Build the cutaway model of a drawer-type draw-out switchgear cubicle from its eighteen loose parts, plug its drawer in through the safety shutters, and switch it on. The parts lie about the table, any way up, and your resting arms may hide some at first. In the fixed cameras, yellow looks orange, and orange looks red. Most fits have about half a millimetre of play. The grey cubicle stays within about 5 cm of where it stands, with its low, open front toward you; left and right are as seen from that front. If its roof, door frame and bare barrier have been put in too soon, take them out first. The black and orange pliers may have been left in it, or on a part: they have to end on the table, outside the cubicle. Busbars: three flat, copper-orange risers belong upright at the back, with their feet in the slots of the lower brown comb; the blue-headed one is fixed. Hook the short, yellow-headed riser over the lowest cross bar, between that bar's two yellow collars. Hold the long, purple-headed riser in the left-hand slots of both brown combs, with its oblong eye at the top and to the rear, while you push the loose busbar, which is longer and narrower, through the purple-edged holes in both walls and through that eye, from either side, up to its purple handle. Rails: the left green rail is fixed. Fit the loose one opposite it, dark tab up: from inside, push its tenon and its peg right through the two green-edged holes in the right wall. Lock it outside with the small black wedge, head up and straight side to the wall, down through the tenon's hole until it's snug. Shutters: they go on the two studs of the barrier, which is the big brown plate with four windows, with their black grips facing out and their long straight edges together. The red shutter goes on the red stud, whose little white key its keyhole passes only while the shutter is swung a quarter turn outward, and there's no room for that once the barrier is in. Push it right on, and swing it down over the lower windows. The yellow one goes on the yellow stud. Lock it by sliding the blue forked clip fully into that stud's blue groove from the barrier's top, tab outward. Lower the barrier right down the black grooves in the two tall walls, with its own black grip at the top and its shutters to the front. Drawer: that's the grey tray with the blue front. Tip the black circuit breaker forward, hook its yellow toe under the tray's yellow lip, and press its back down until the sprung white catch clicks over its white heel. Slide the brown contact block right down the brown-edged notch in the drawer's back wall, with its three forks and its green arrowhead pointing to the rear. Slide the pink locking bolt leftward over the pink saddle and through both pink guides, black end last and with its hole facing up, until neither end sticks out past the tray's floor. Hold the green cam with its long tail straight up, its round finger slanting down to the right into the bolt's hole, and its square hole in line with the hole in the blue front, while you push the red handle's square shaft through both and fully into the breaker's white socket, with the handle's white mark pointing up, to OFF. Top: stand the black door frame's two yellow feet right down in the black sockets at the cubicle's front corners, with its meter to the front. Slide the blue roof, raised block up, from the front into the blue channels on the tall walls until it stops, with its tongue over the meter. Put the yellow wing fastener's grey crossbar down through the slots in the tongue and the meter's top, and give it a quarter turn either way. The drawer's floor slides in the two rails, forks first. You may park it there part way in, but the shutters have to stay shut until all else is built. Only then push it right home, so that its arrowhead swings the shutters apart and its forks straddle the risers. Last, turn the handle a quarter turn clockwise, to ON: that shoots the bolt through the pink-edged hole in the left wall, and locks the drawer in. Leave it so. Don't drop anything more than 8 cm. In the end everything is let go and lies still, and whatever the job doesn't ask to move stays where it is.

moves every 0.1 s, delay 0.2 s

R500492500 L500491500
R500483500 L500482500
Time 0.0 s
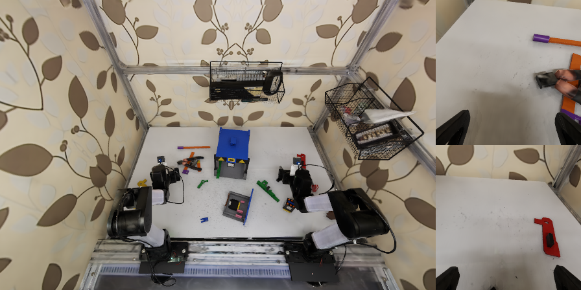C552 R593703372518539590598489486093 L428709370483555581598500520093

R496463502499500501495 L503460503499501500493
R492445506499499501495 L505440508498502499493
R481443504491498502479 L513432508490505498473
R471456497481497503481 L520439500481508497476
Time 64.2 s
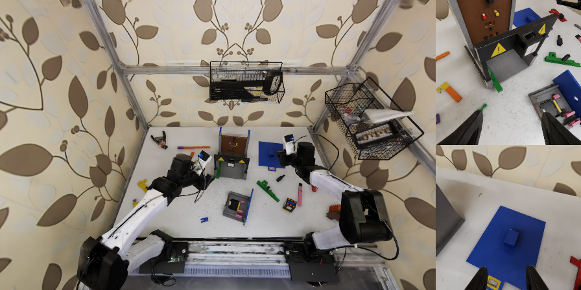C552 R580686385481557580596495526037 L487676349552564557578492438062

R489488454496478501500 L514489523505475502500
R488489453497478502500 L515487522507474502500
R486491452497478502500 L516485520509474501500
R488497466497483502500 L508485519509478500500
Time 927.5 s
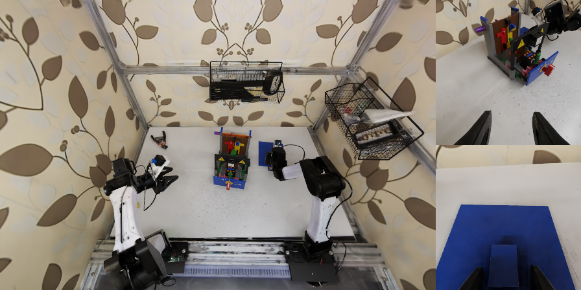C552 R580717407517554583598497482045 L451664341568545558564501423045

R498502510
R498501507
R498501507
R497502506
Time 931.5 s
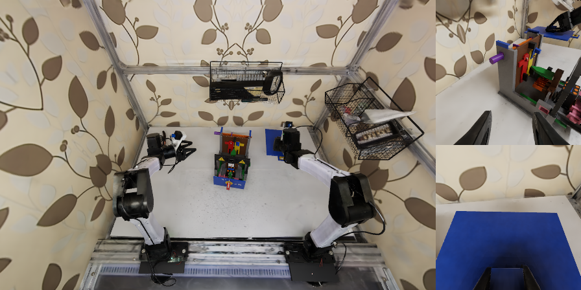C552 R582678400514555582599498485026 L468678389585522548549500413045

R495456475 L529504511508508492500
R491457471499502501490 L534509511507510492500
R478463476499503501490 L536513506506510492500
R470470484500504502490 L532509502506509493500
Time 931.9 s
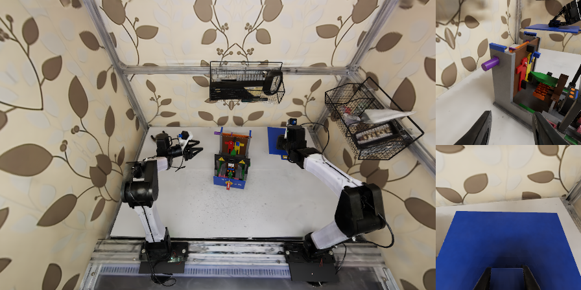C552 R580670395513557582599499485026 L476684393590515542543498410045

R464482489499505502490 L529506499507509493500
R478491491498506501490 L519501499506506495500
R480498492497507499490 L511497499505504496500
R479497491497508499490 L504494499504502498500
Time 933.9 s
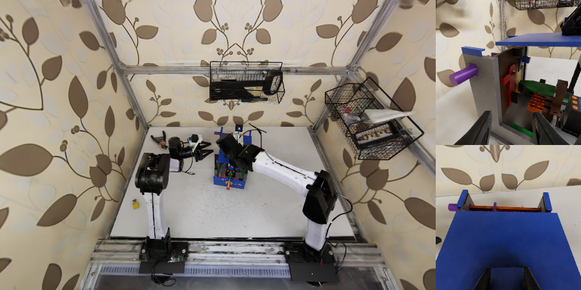C552 R519668381512559580599501485026 L486687394594505533533502406045

R498492491505505496490
R501490493505505497490
R506490496505505497490
R510490500504505497490
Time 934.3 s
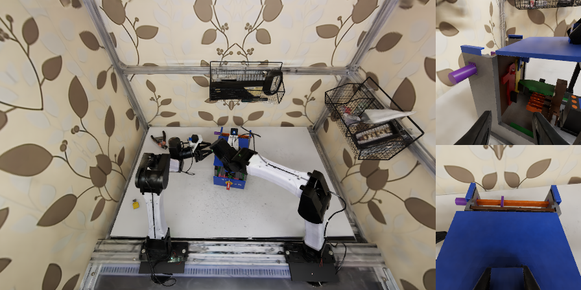C552 R515670379513558581599500484026 L486688394594506533533501406045

R511492502504504497490
R511494503504504497490
R512495504504504497490
R512496502504504496490
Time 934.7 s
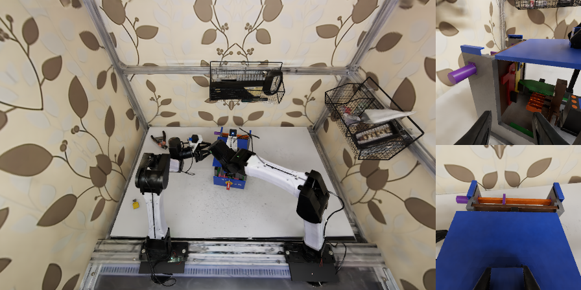C552 R514671379513557581599501484026 L487688394594506533533501406045

R512497501503504495490
R513497500502504495490
R514495500502504495490
R514494500503504495490
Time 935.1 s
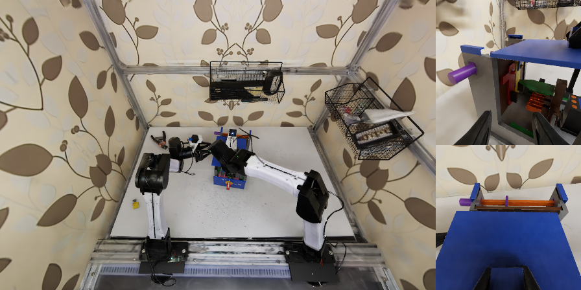C552 R514671380512556582599502484026 L487688394594506533533501406045

R514493500503504495490
R513493499502503495490
R511494499502502496490
R508494498
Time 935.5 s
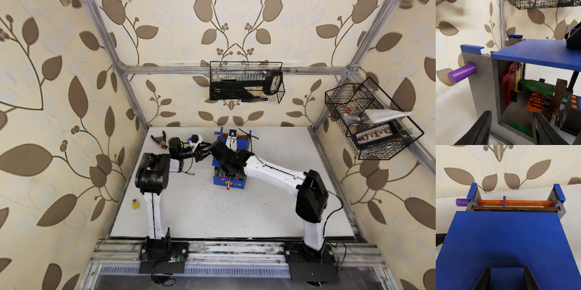C552 R515671380515555582598500482026 L487688394594506533533501406045

R506495498
R503492498
R502492498
R501492498
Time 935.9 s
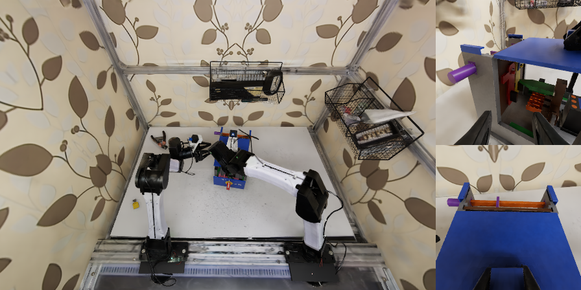C552 R517672380518554582598496481026 L487688394594506533533501406045

R500494499
R499498500
hold
hold
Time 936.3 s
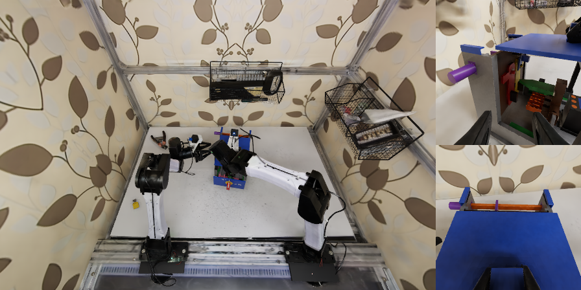C552 R517670380518553583598497481026 L487688394594506533533501406045

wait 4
R499501501
R499502503
R500504505
R500505507
R499507509
R498508509
R497509510
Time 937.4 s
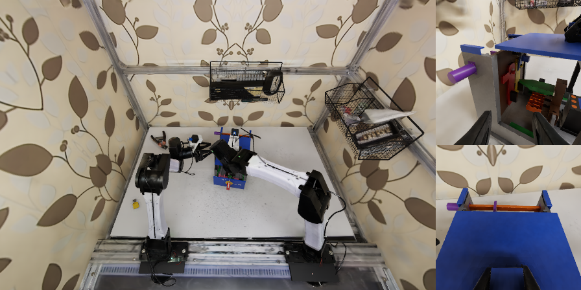C552 R518669381518553583598497480026 L487688394594506533533501406045

R496510510
R495511509
R494512507
R492513506
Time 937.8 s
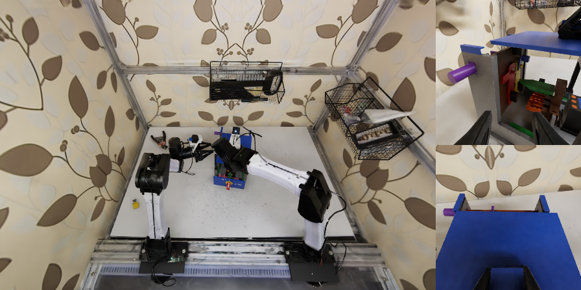C552 R520669383519552583598497479026 L487688394594506533533501406045

R492513506
R492513506
R492513506
R492513506
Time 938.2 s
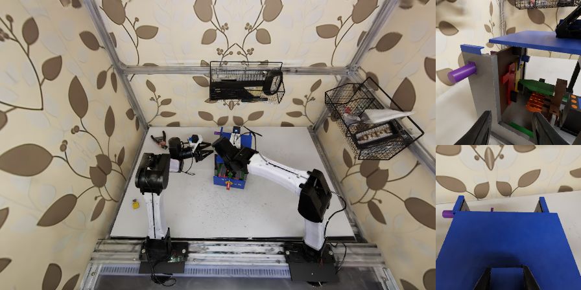C552 R520669383519552583598497479026 L487688394594506533533501406045

R492512506
R492511506
R493509505
R495504504
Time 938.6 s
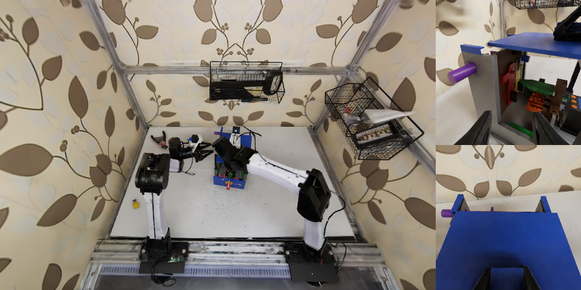C552 R519671384519553583598497480026 L487688394594506533533501406045

R498500502
R499500502
hold
R501500502
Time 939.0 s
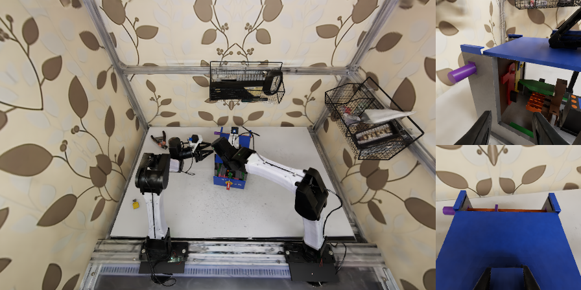C552 R518672385517554583598498481026 L487688394594506533533501406045

hold
R502500504
R502500507
R501500506
R501500507
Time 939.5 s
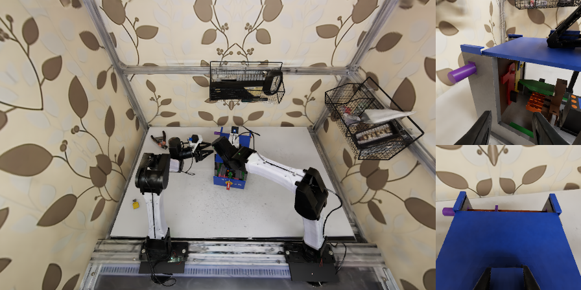C552 R518672386517554583598498481026 L487688394594506533533501406045

R501500507
R501500508
R502500509
R501500509
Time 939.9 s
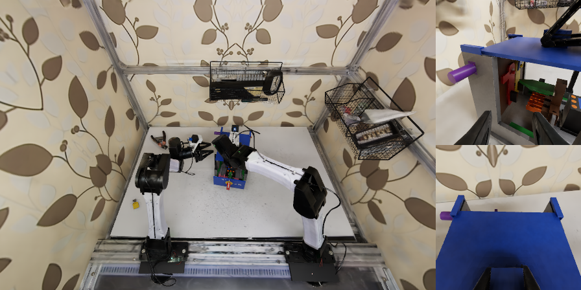C552 R519672389517554583598498481026 L487688394594506533533501406045

R501500509
R501500506
R501500506
R501500507
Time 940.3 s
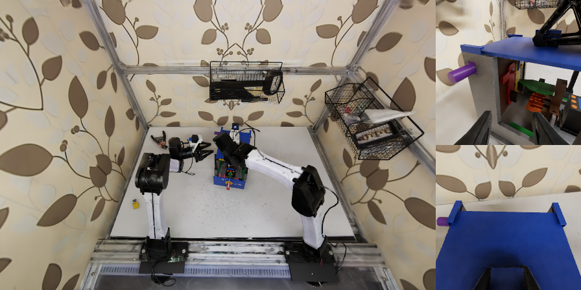C552 R519672391517554583598498481026 L487688394594506533533501406045

R501500508
R501500508
R502499506501500501490
R502498505502501501490
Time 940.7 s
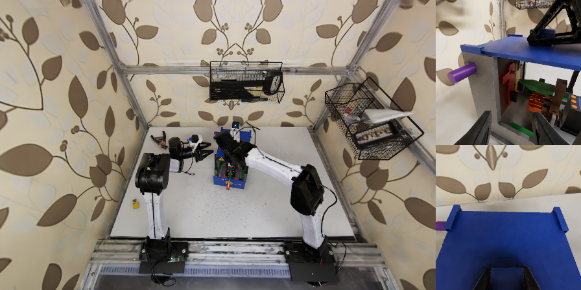C552 R519672394517554582598498481026 L487688394594506533533501406045

R503497505
R504497506503502501490
R505496507503503501490
R506495508504503501490
R507494509504503502490
R508493510505504502490
R509492512505504502490
R500500500500500500490
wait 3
R501500501500500500514
R501500501500500500511
R501500501500500500510
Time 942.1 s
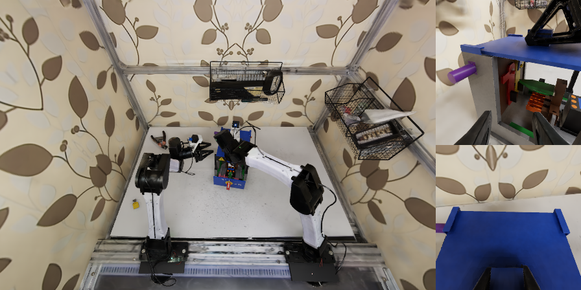C552 R519672394517554583598498481026 L487688394594506533533501406045

hold
R500502498
R500502498
R500502498
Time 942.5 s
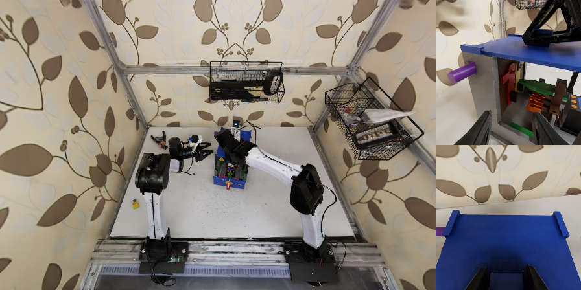C552 R520671395517553583598499481037 L487688394594506533533501406045

R500502498
R499500493500500499500
R499497488500501499500
R501497485
R502496482500502498500
R503495482500502498500
R503489482500502499500
R502484483501501501500
R502484485
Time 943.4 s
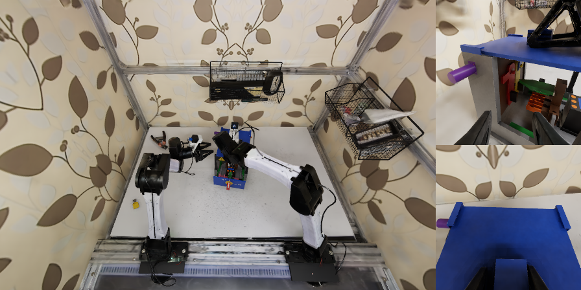C552 R518672392518554582598497481037 L487688394594506533533501406045

R502484488
R503485490502501502500
R504485492502502502500
R504485492502502502500
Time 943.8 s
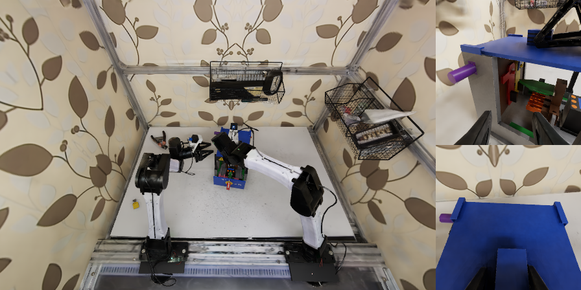C552 R518672390518555582598496482037 L487688394594506533533501406045

R503485492502502502500
R503485494503501502500
R502489496502501502500
R502496499
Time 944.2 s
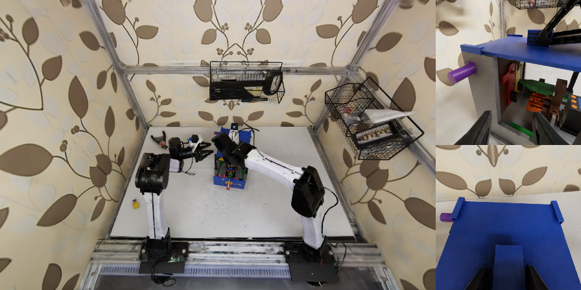C552 R518669388517555582598497481037 L487688394594506533533501406045

R501504501
R500507501
R500507501
R500506501
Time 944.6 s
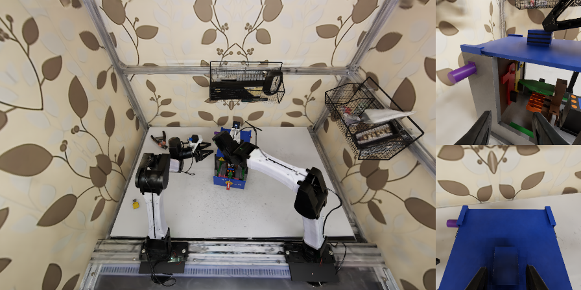C552 R519667388517553583598499480037 L487688394594506533533501406045

R500506501
R500506501
R500506501
R500506501
R500506501
R500506501
R500506501
R500506500
R500505500
R500503500
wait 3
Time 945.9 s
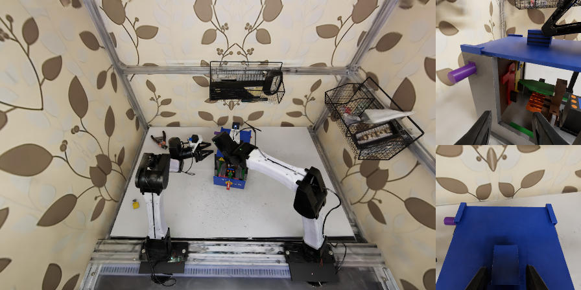C552 R519668388517554582598498480037 L487688394594506533533501406045

R500494504502500501500 L489496504498495500500
R501489507503500503500 L478493507496490501500
R501481511504499505500 L466489508492485502500
R500473514505498507500 L456483510491480503500
R500473512505498507500 L464484509494484503500
R508464512504495507500 L469490505493486503500
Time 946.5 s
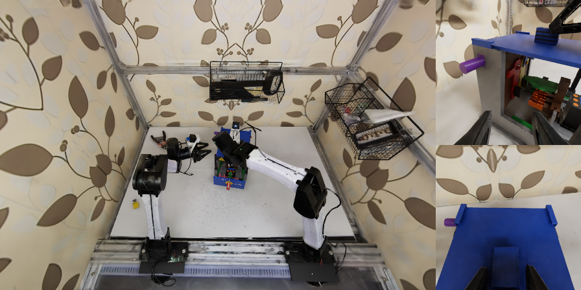C552 R520668389517554583598499480037 L479686395590510543544495410045

R515456511503491506500 L471498502492486503500
R523447511503489506500 L467500499490485503500
R533439507504488505500 L464497498491484504500
R536438502505486504500 L463495498492484504500
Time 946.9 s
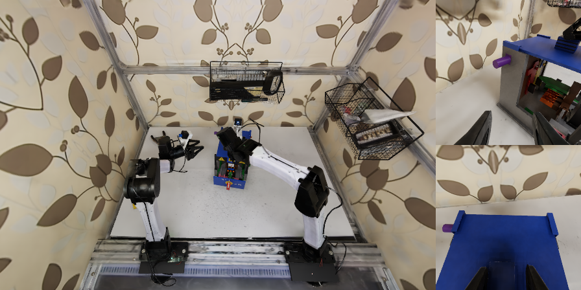C552 R523664393512555582599500485037 L470684395582516555557489418045

R530444497504483502500 L464497495492484504500
R515459495503485502500 L475500496494489503500
R513462494504484501500 L475502494493489503500
R516464490504483500500 L473502492492489504500
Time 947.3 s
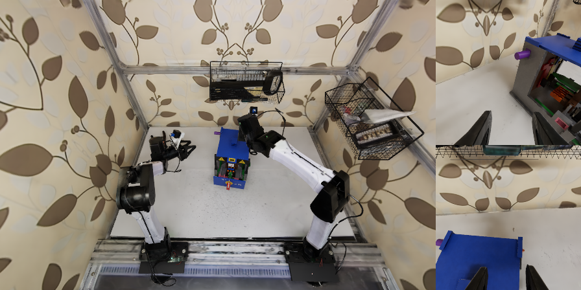C552 R536650395505554584600502493037 L460682394572523565569485429045

R523458488505482500500 L468501488491486504500
R518457490507486501500 L475499491495490503500
R517453486508485501500 L476501488494490503500
R516457482508483499500 L474505486492489504500
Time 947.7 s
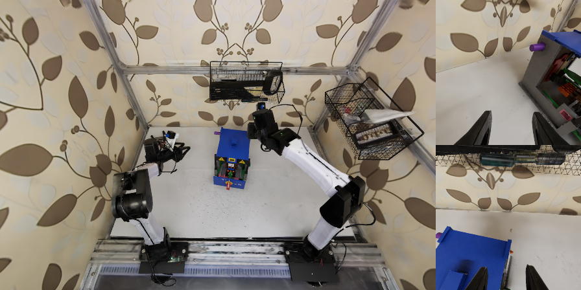C552 R544645395497554584600501504037 L452682391563530571577482439045

R520457479509481498500 L469506482491487504500
R517463483508486499500 L476501487494490504500
R515460479510485498500 L477504485493490504500
R514460476511483497500 L476507481492489504500
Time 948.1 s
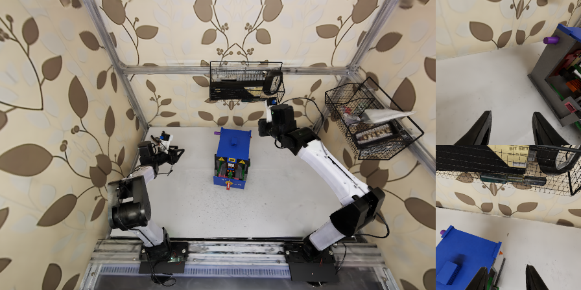C552 R552637391488551585599498515037 L444683386554537576584480450045

R517459472512481496500 L471508476490487504500
R521454468514482495500 L469508472490486505500
R517452464516481494500 L470510470489486505500
R511457464515481494500 L473512470488487504500
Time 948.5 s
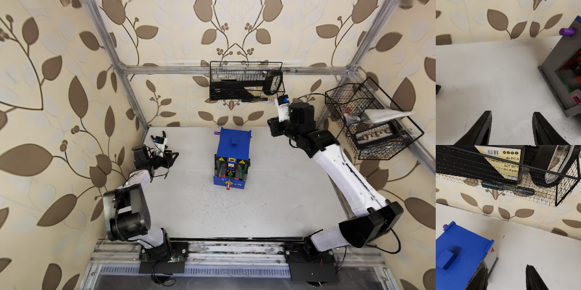C552 R560629386481546587596493525037 L437685380543546578590480462045

R509461462516481493500 L473515468487486504500
R509464460517481492500 L473516466486486504500
R506468463515483492500 L477515469487488504500
R505467460517482491500 L476514469486487504500
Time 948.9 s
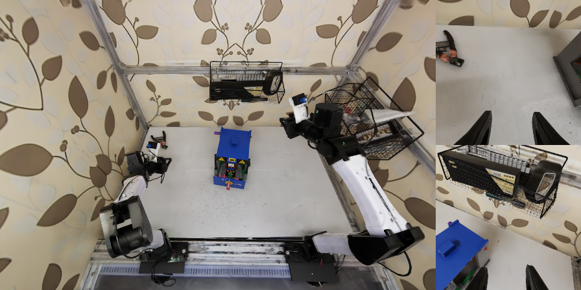C552 R566620377472537589592483536037 L429688371529556577596480478045

R504468456518481490500 L475515467484486504500
R502475461515484491500 L479513471486488503500
R502481457515483489500 L479513468485488503500
R502489454515482487500 L479513465483488503500
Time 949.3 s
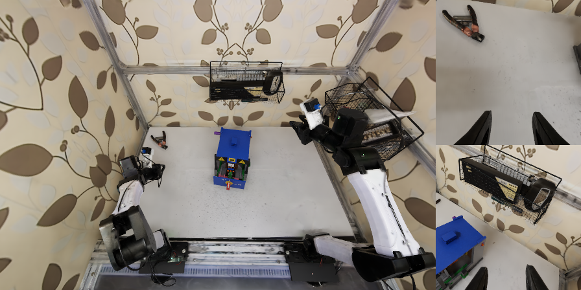C552 R572614367465529589585470543037 L422691362517567573598481495045

R502495460513484488500 L481510469486489503500
R501505465508485490500 L483507467486490503500
R500515471505486491500 L483505465486490503500
R502523476501488492500 L484504466486490503500
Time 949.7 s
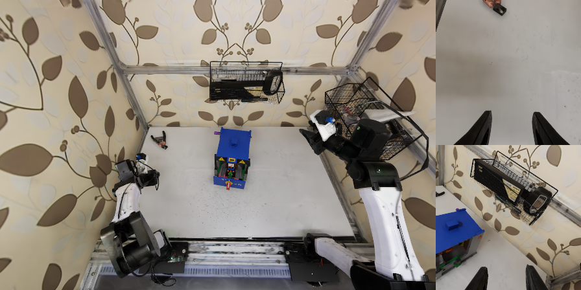C552 R575614357459525588577457548037 L417695353507577563598484509045

R503528481497490495500 L485502466486490503500
R502528484495491498500 L487501465486491503500
R503532486493493500500 L486499464486490503500
R499520487496493500500 L489497474490493503500
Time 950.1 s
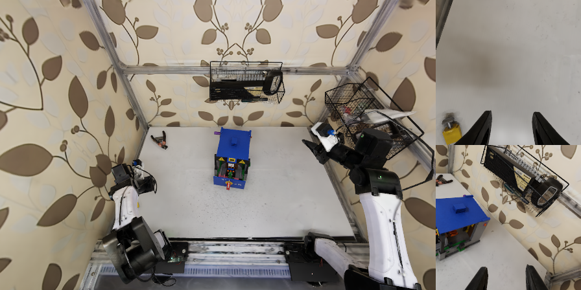C552 R580625355457532584573457553037 L413697342500586552597488521045

R499519486496494502500 L487499474489493503500
R501521486496494503500 L483501471487492503500
R503527486494495504500 L479501469486492503500
R501526485493495504500 L474504470485492502500
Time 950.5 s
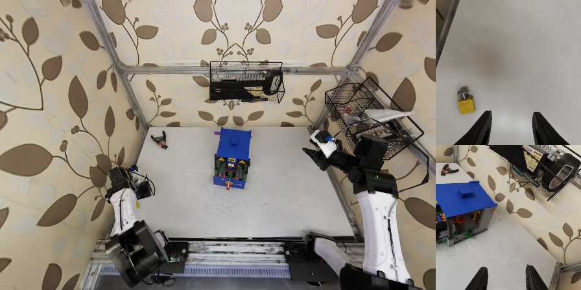C552 R584636353457540581573463558037 L409698334494591541595493531045

R499521485495495505500 L470508470484492501500
R498518486496495505500 L469511472484493500500
R498521484495495507500 L475515479487495500500
R498521483495495508500 L482518487491498500500
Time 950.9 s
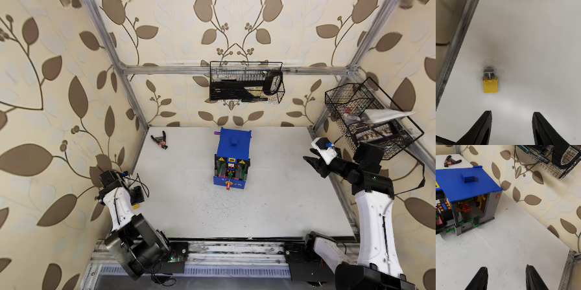C552 R587647351456547577575472560037 L401701325489596525591499542045

R495523481494494510500 L489519496495500500500
R492522481495493510500 L492518501
R489512484498493509500 L495514502
R486508486499491509500 L496508502
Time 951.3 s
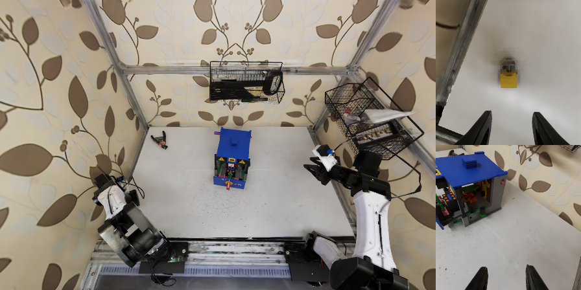C552 R590657348454552572577483562037 L397707322490598518590501543045

R483504487500490510500 L497504501
R484502489500491509500 L498503500
R483500489501491509500 L499503499
R483497490502491508500 L500503498
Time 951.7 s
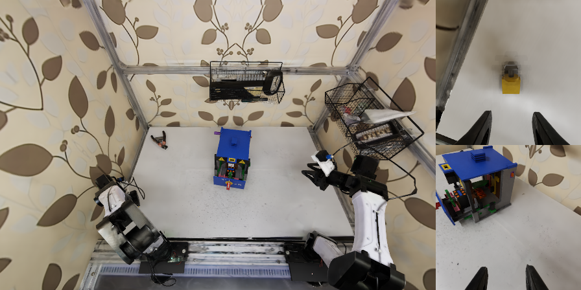C552 R588663345448553567575491566037 L396708323489598518590502543045

R482496490502490508500 L500503498
R483496491502491508500 L501502498
R483495491502492508500 L500502499
R483495491502492508500
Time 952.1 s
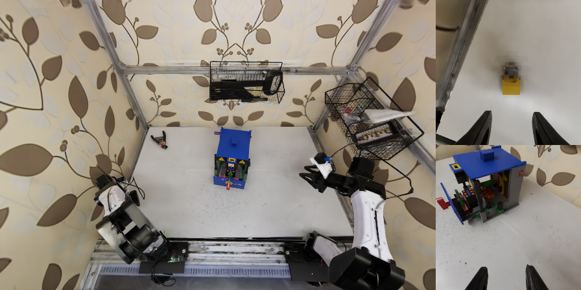C552 R586664344443552564572495569037 L396709323489598518590502543045

R482494490502491508500
R483493491503492508500
R485493492503493507500
R487491493503494506500
